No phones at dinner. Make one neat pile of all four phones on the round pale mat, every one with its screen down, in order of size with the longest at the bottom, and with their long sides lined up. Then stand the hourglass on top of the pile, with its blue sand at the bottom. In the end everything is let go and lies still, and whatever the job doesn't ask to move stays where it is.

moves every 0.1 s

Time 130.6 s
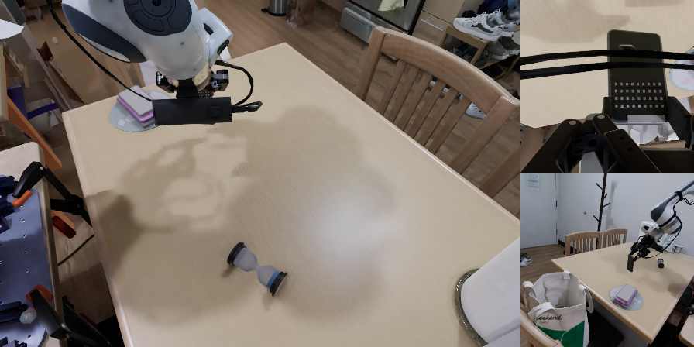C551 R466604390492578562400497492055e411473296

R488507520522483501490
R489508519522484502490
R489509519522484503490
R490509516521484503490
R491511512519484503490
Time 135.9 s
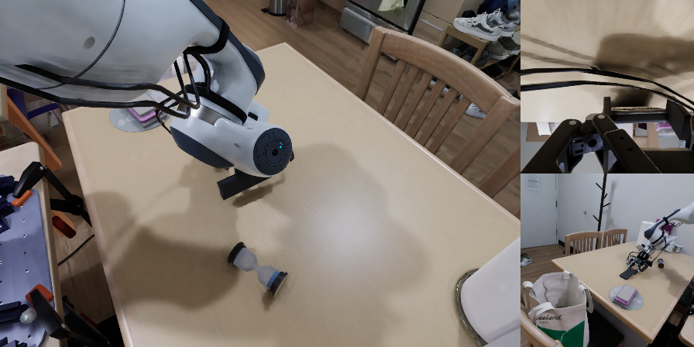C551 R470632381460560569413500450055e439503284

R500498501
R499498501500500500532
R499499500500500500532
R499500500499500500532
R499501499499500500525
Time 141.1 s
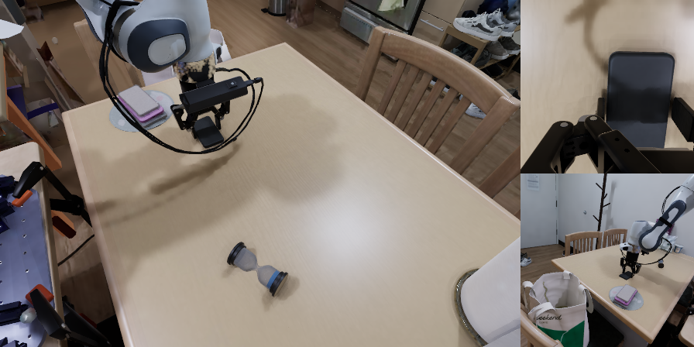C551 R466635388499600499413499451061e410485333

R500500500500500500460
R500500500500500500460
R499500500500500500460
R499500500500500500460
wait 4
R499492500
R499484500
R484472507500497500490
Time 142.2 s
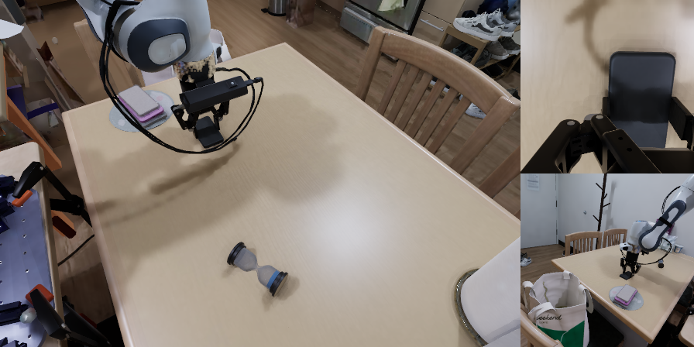C551 R466635389499600499413499450057e409484333

R468461515500494500490
R456460521501493500490
R449463521501493500490
R448469516501494500490
R462478506500496500490
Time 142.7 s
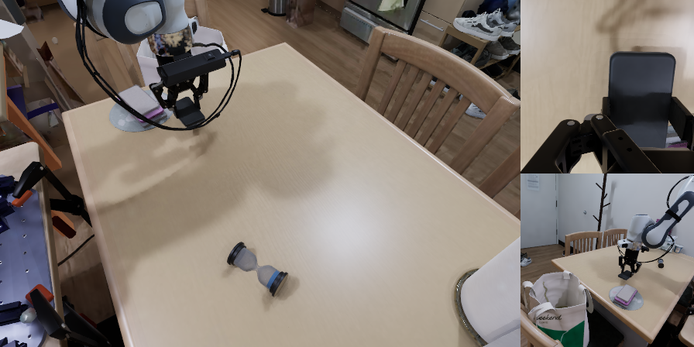C551 R452626399499600500418499443057e402479333

R465482504500497500490
R464484506500497500490
R459483510500496500490
R466484507
R464484509501497499490
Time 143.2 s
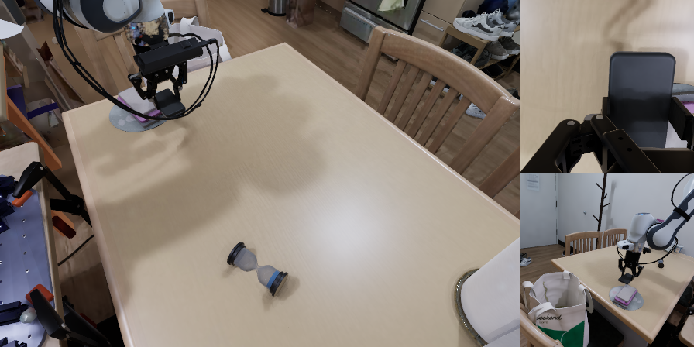C551 R439623404499600499420499440057e397477333

R463485509501497499490
R461486510501496499490
R468487508501497500490
R471489507501497500490
R476490504501497500490
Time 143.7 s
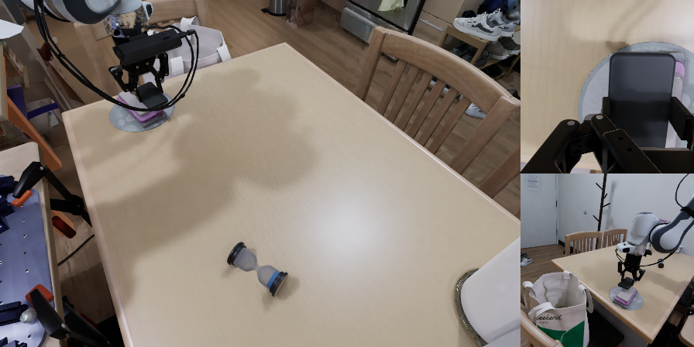C551 R427622410499600499423499436057e393476334

R479491503
R481491502500497499490
R483491502
R485492501
R487492500501498500490
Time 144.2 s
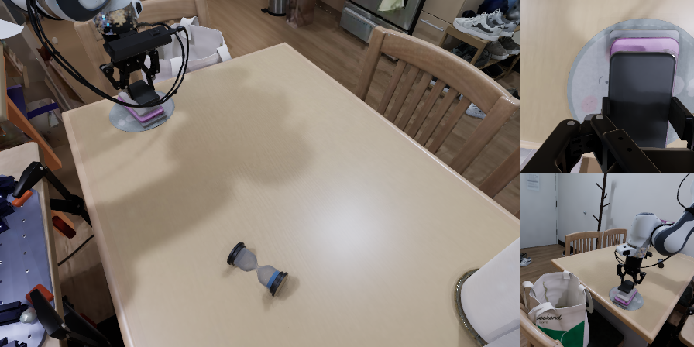C551 R422622412499600499425499434057e391476335

R489492499
R489492499
R489492500501498500490
R491492499
R493493498
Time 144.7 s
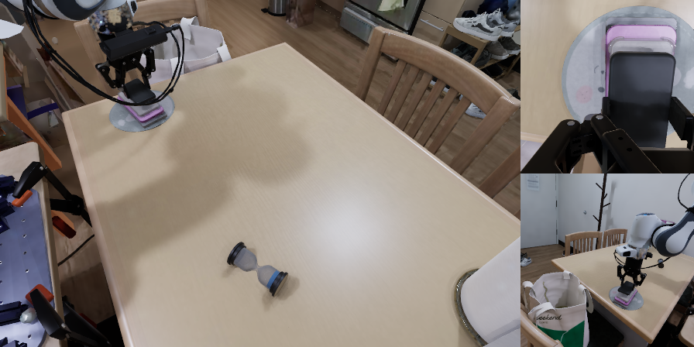C551 R419622414499600499426499433057e390476335

R495493497
R497493496
R497493496
R497493496
R497492496
R498493497
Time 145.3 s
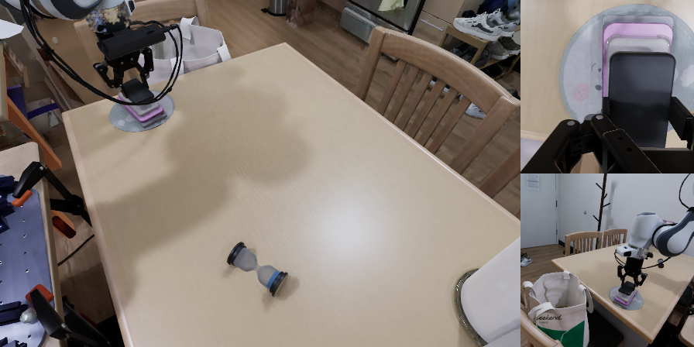C551 R418621413499600499427499432057e390475335

R499494498
R500497499
hold
hold
R501502501
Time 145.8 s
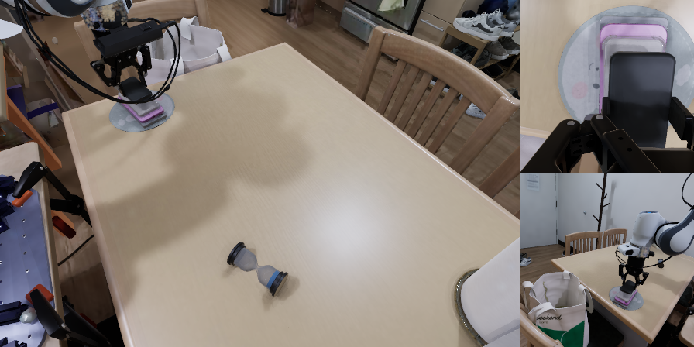C551 R418620412500600500427500432057e389474333

R501502501
R501502502
R500502502
R500502502
R500502502
R500502502
R500502502
R500502502
R500502502
R500502502
R500502502
R501501501
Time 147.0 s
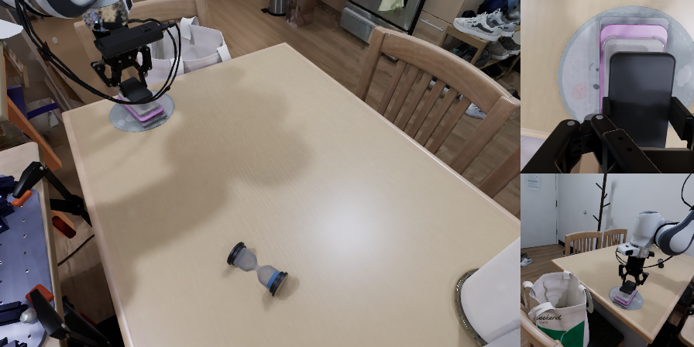C551 R418620412499600500427500432057e389474333

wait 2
R501504502
R501508502
R501511502
R501512501
R501510501
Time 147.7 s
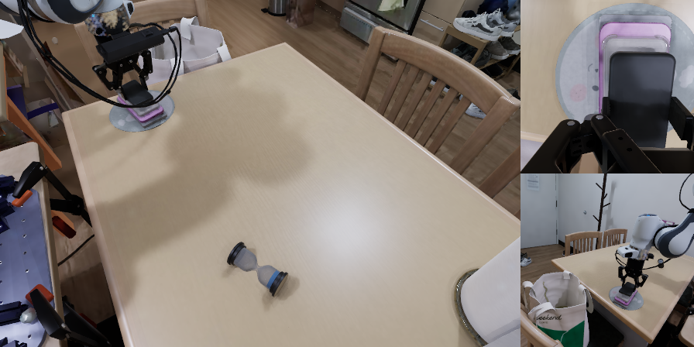C551 R417623413499600500426499432057e390475335

R502509501
R503508501
R503509501
R503507501
R503504500
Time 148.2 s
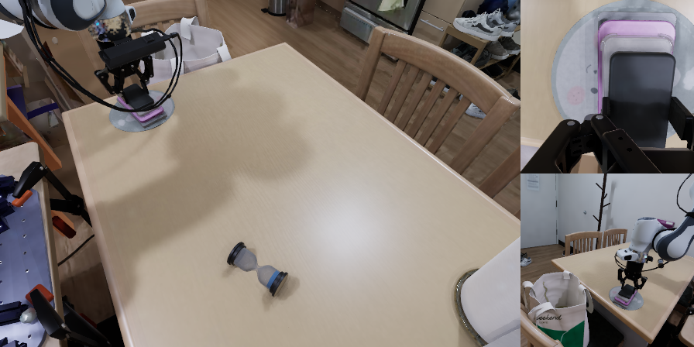C551 R417626413498600501426499432057e391477337

R504502500
R504500500
R504500500
R504501499
R504501499
R503501499
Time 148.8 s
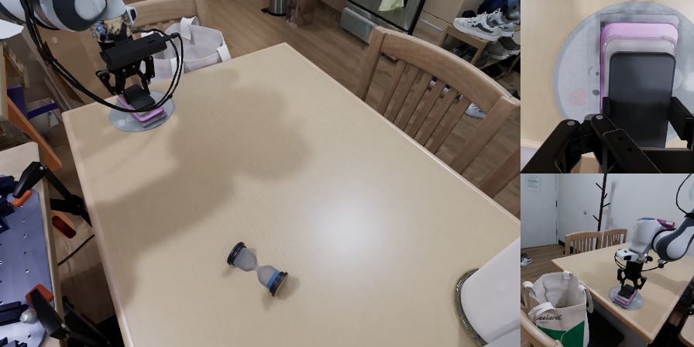C551 R418626413499600500426499432057e392477337

hold
hold
hold
hold
hold
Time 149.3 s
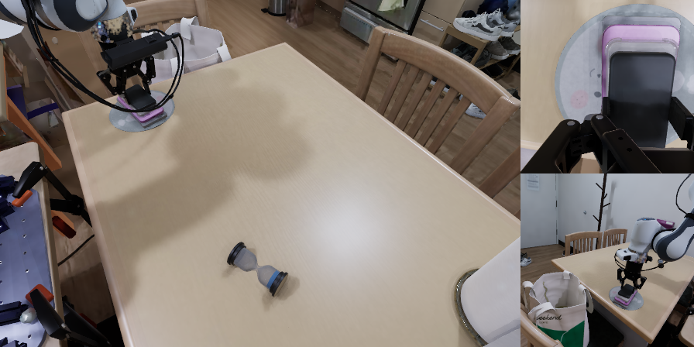C551 R418626413499600500427500432057e392477337

hold
hold
hold
hold
R500500499499500500530
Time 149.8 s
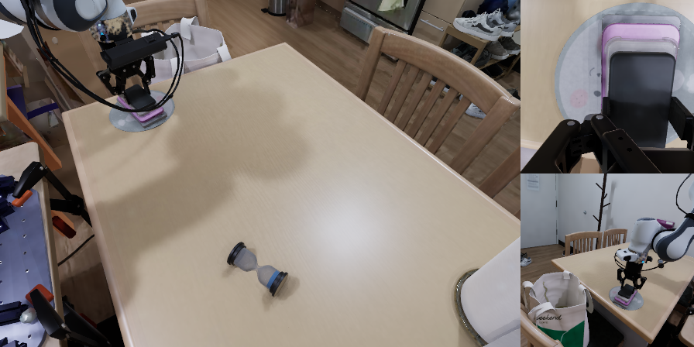C551 R418626413499600500427500432057e392477337

R500500499499500500530
R500500499499500500530
R500500499499499500523
R499500499499499500514
R499500499499500500505
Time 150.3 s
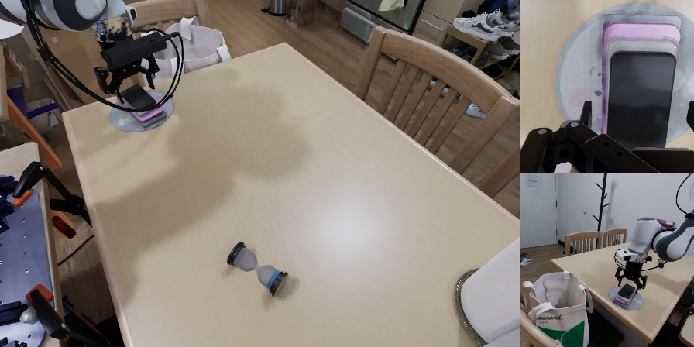C551 R418626413500600500427500432088e391477337

hold
hold
hold
hold
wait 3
R500488500
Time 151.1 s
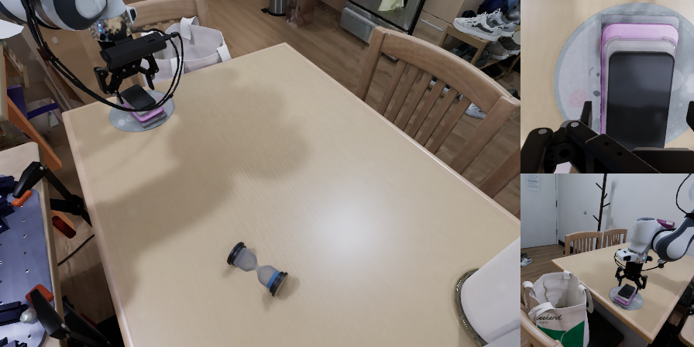C551 R418626413500600499427499432087e391477337

R500476500
R508472487496498495500
R515471473491497490500
R514476471491497490500
R515482465492498491500
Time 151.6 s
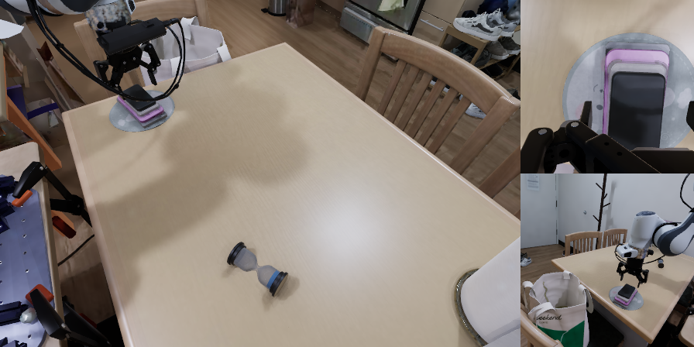C551 R423620409508599491428499430087e389475334

R516486460492498492500
R519489453492498491500
R512491462494498494500
R511491462495498494500
R512491460495498494500
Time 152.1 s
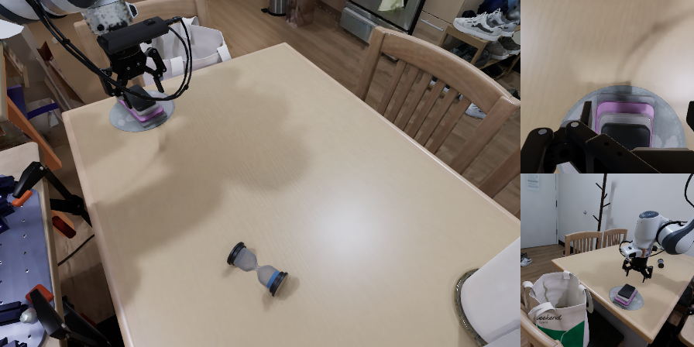C551 R431618396518597481430499428087e387472331

R515491455495498493500
R509492464496499496500
R509492463497499496500
R511492461496498495500
R515493455495498494500
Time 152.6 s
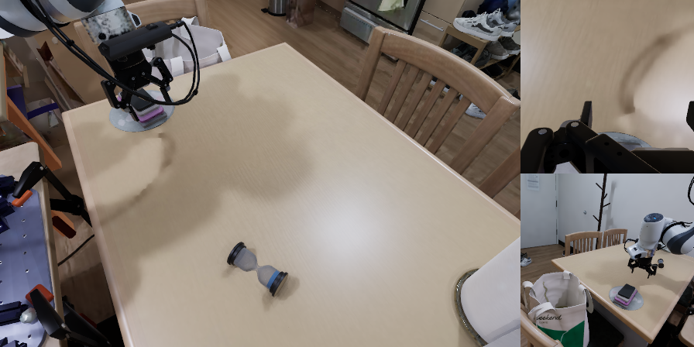C551 R439618384526593474431499427087e387471328

R509493464497498496500
R509494463497498497500
R511494461497498496500
R515494455496498495500
R509495464498499497500
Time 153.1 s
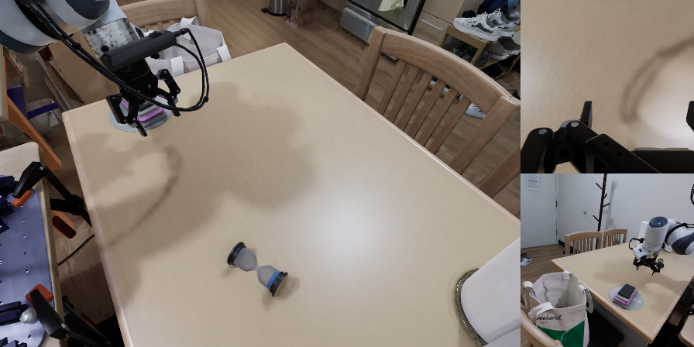C551 R447618371534589469433499426087e388470325

R509495463498499497500
R510495462498499497500
R513496457497498496500
R507496466498499498500
R508496465498499497500
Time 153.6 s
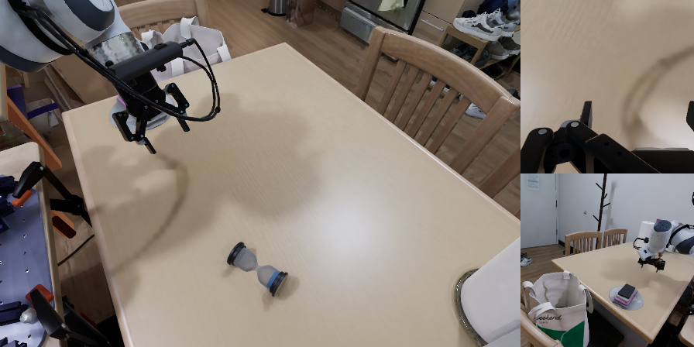C551 R454618359540585464434499425087e389469323

R509496463498498497500
R513497458497498496500
R506497466498499498500
R507498465498499497500
R508498464498498497500
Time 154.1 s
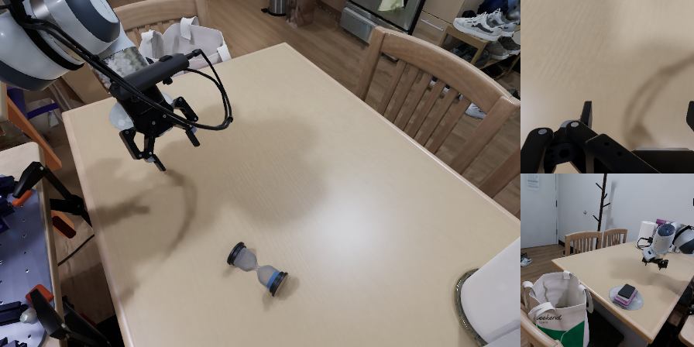C551 R462617347546579460435500424087e391469321

R511499459497498496500
R505500467498499498500
R506501466498499497500
R508501465497499497500
R511503459496498496500
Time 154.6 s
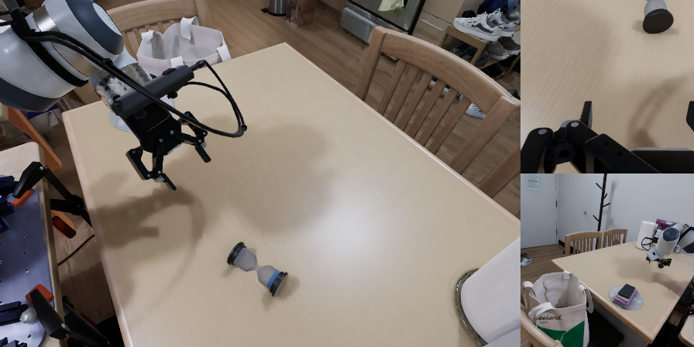C551 R470616334554573457437501422087e393469319

R505504468497499498500
R505507467497499497500
R506508466496499496500
R508509464495498496500
R504509468496499498500
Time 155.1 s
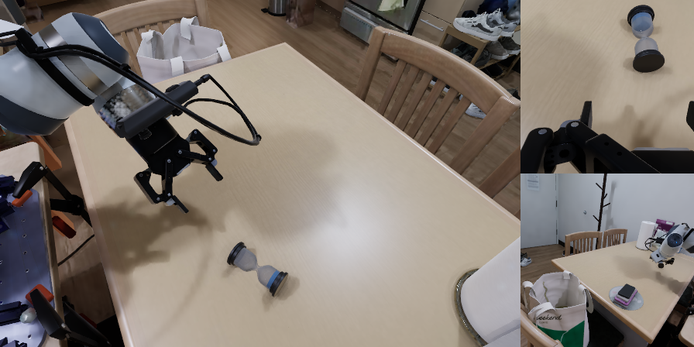C551 R477616322561565454439501421087e396470319

R502509472496499498500
R501508476497499498500
R500508479497499498500
R498509481497500498500e505505507
R496509483498500499500e505505507
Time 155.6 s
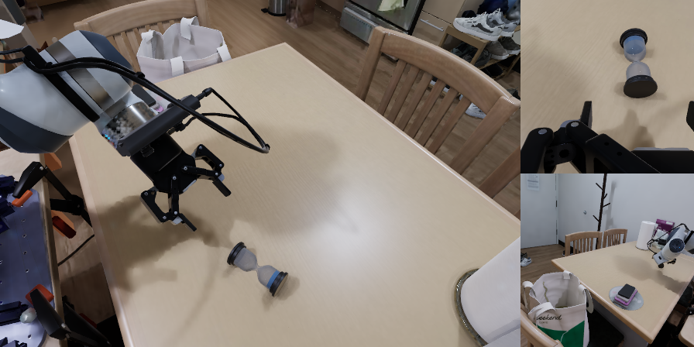C551 R481616314566558452440501420087e399472320

R495509487498500500500
R495508490498499500500
R495508491498499500500
R495508491498499500500
R495508492
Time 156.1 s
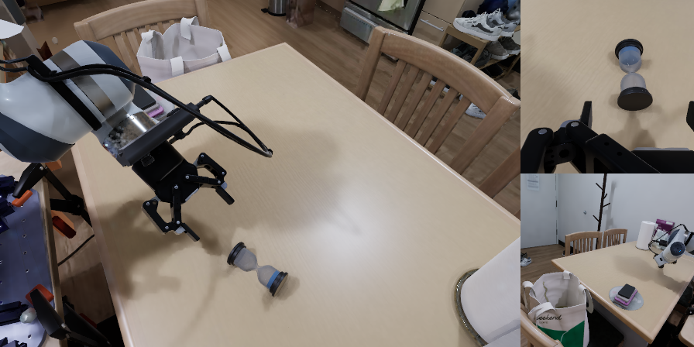C551 R483617310568554450441501419087e400473322

R493508494
R492507497
R491507498
R491507499
R491507499
R491507499
R491507499
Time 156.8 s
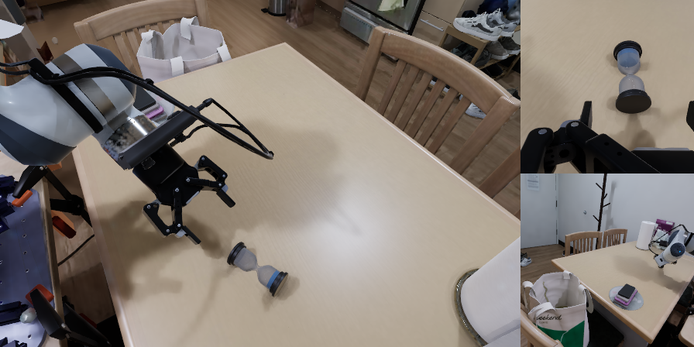C551 R483617309568553450441500419087e401473323

R491506499
R492505500
R494503500
R497501501
hold
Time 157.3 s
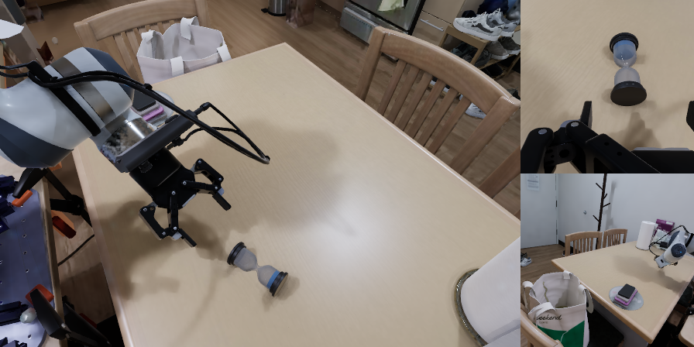C551 R481619309567555450441499419087e401474323

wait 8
R500498499
R500498499
hold
hold
hold
R499500498
R499500498
hold
hold
hold
hold
hold
R507508495
R515516490
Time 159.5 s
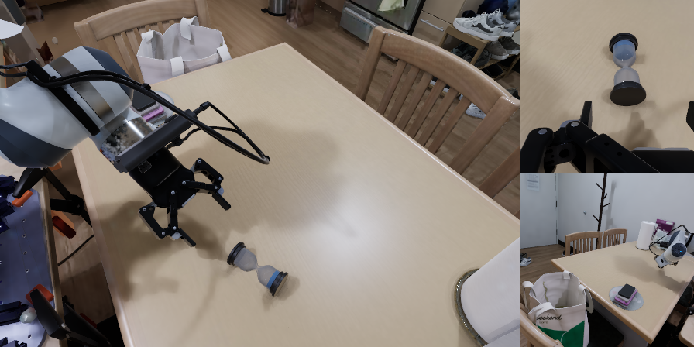C551 R481619308567555450440500420087e401474323

R515517491
R519523491
R521526493
R519525495
R519525496
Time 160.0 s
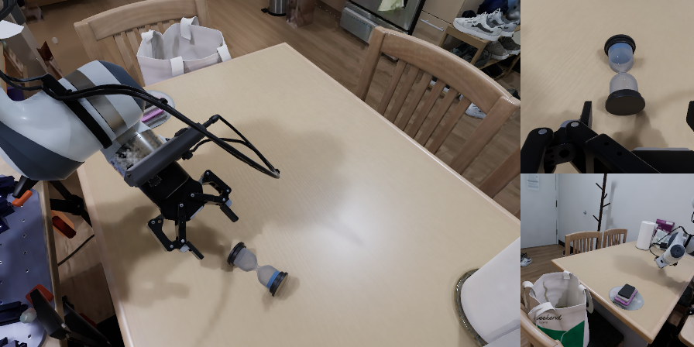C551 R485622304566555449440499420087e406476324

R518524496
R516521498
R515520498
R515519498
R514518498
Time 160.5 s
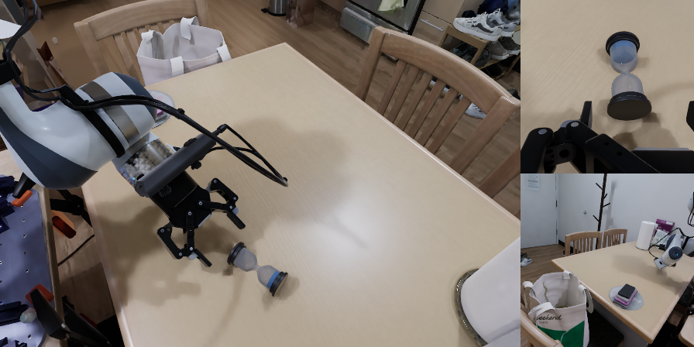C551 R488626303566555449440499420087e409480326

R514518497
R514518497
R513518497
R512516498
R510514500
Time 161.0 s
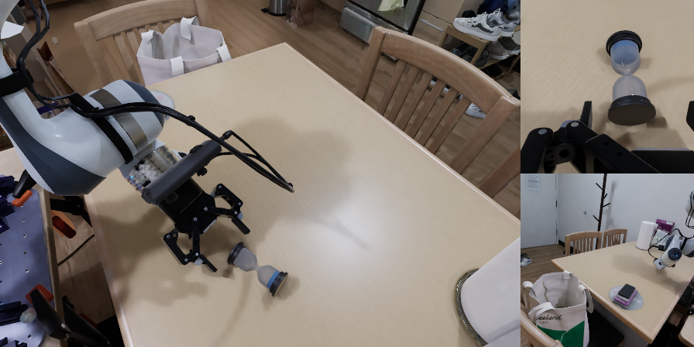C551 R490628301566555449440499420087e411482327

R509513501
R508512501
R507511501
R507511501
R506510500
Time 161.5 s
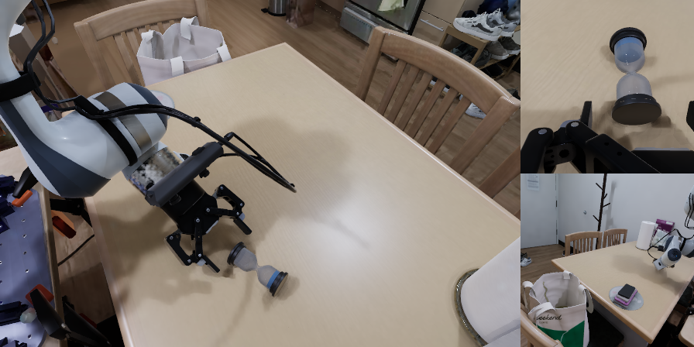C551 R491629302567555450440499420087e412483328

R505507499
R503504499
hold
hold
R500497501
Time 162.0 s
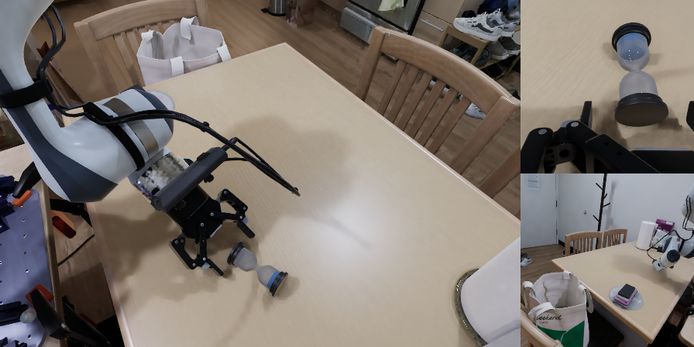C551 R492632301567555450441499419087e414485329

R499497501
R499497501
R499497501
R499497501
R499497501
R499497501
R498498501
R498498500
R498498500
R498498499
R498498499
R498499499
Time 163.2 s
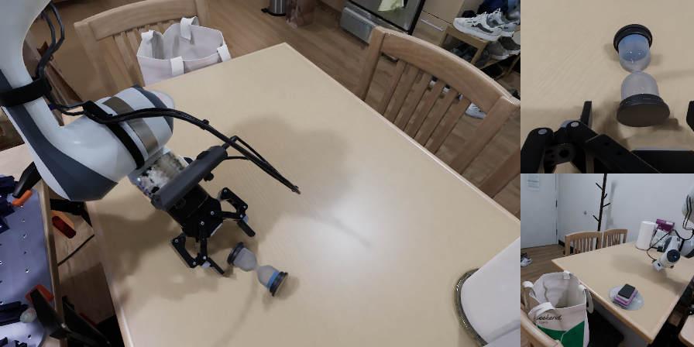C551 R492631302567555450441499419087e414485330

R498499499
hold
hold
hold
hold
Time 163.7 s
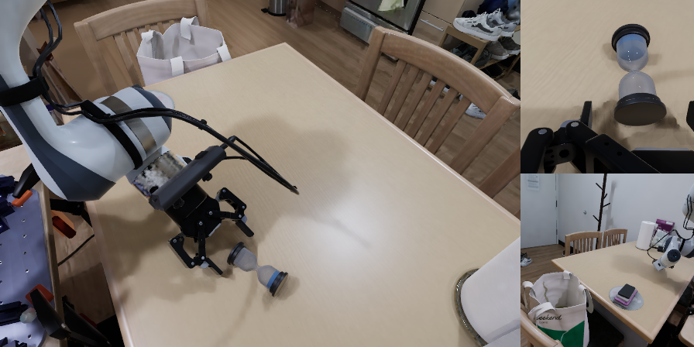C551 R492631302567555450441500419087e413485329

R501500500500500499460
R501500500500500499460
R501500500500500499460
R501500500500500499460
R501500500500500499460
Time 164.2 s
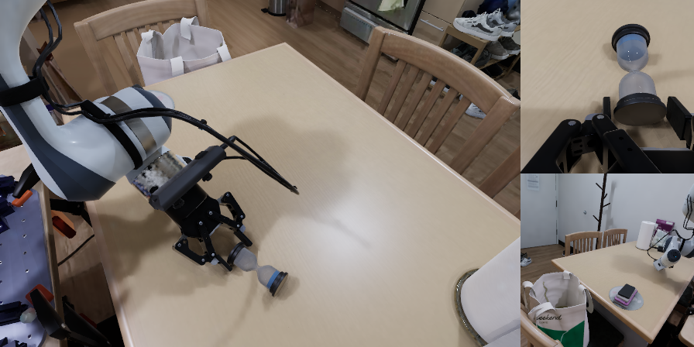C551 R492631302567555451441500419051e413485329

R501500500500500499460
R501500500499500499460
R500500500499500500460
R500500500499500500460
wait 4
R500490500
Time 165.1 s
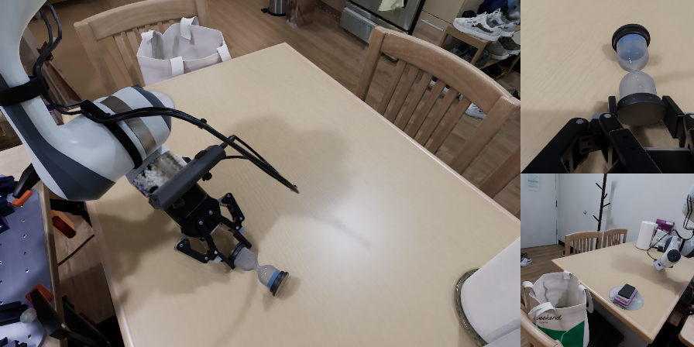C551 R492631302568555451441500419046e413484329

R500479500
R494468508504501507490
R487460515509503513490
R477455529515504519490
R470453538518504521490
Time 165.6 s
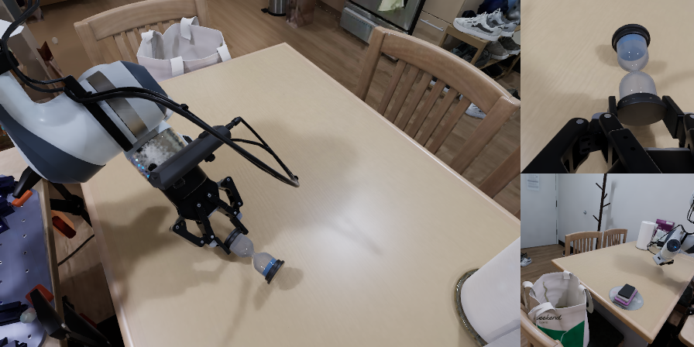C551 R489623307559565452438498421046e407476322

R467458542517503519490
R467464541516502517490
R467471539514501515490
R475480529510500510490
R477482530509500509490
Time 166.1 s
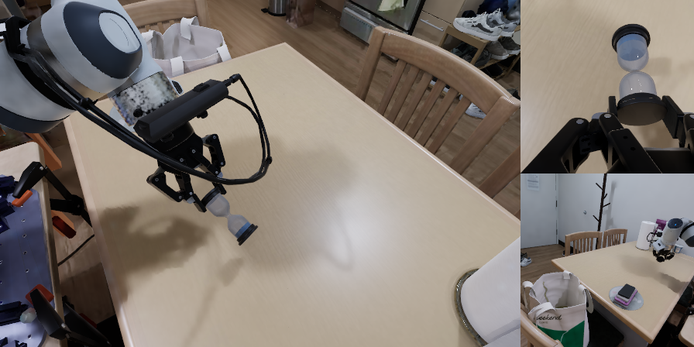C551 R479612320543582461435499424046e394466309

R476484533510501510490
R475482539511501511490
R482484532509500508490
R482483533509500507490
R480483533509500507490
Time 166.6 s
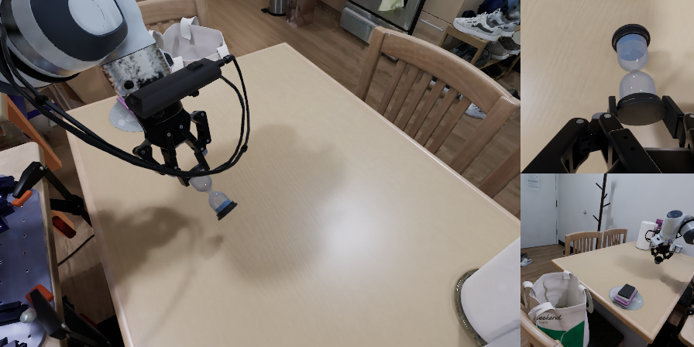C551 R470609332532590469433498426046e388464306

R477481538509501508490
R483483530507500506490
R482483531507501506490
R480483533508501507490
R477483537509501508490
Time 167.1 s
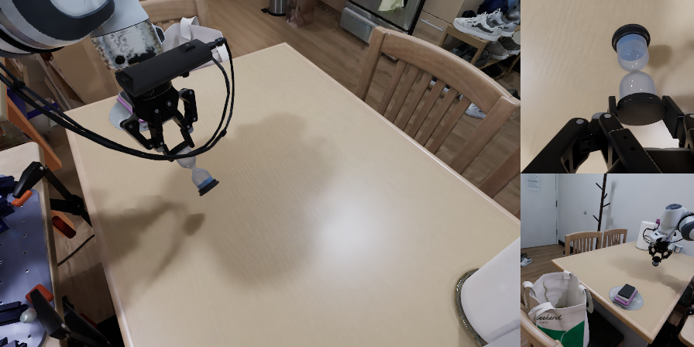C551 R462605344522595477432499427046e384463304

R484484530507501506490
R484484531507501506490
R483484534508501507490
R481483540509501508490
R488484533508501505490
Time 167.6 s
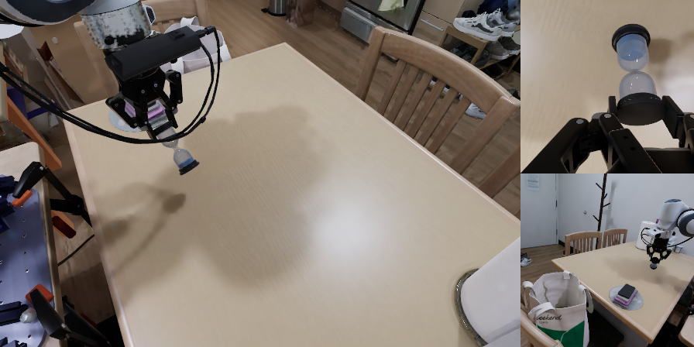C551 R452603356512598486430498428046e381462303

R488484535508501505490
R487484537508501506490
R483484542509501508490
R489485535507501506490
R489485537508501506490
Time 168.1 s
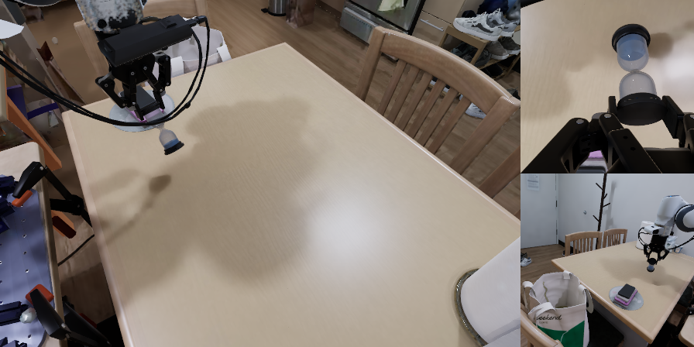C551 R445600367504600493429498429046e379462303

R487486539509501506490
R484486544510502508490
R489487536508501506490
R489488538508501506490
R488489541509502507490
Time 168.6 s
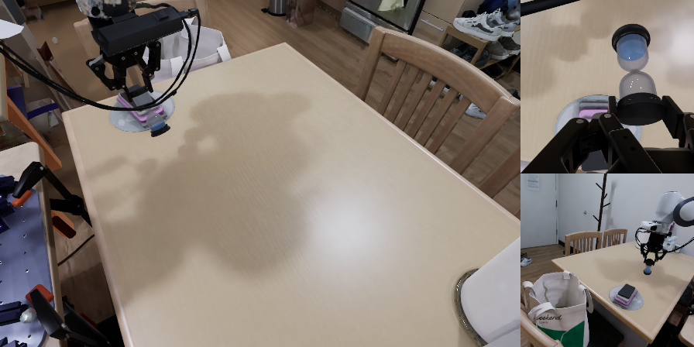C551 R436598379494600503428498431046e378462305

R485490546511502508490
R491492538508501506490
R491494539509501506490
R490496542510502507490
R487496548511502509490
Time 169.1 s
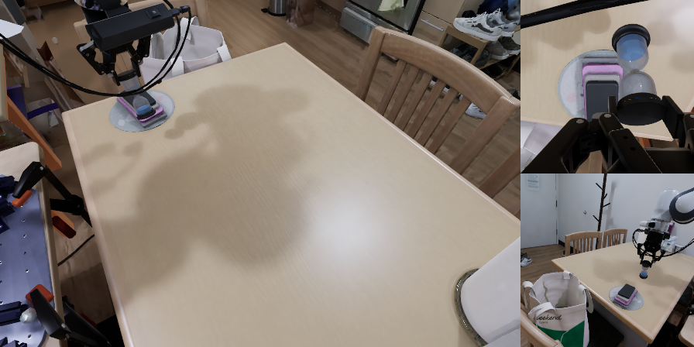C551 R427595391484598515426498433046e378462307

R494497540509502506490
R494498541510502507490
R494499540511502507490
R494499540511502507490
R496500537510502506490
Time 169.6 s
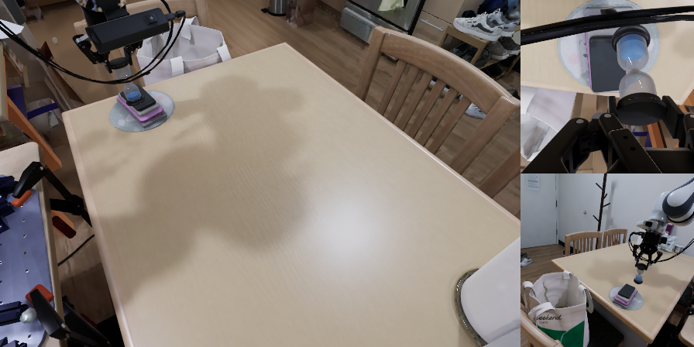C551 R419595403475593527424498435046e378463311

R498501533509502506490
R501501529509502505490
R503501525508502505490
R505501522507501504490
R506501521507501503490
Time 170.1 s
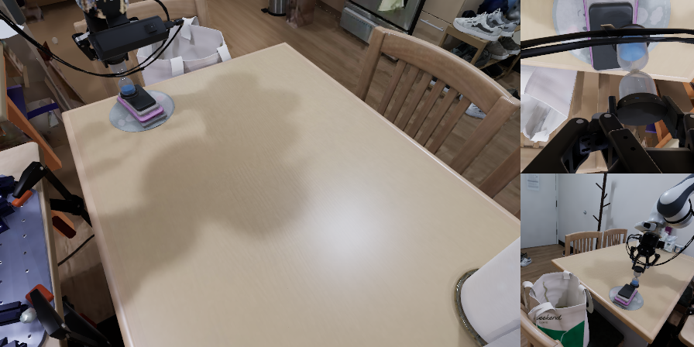C551 R415596408468588535423498436046e379464314

R507501521506501502490
R507501520506502502490
R507501520506502502490
R509501517505501501490
R511500514504501500490
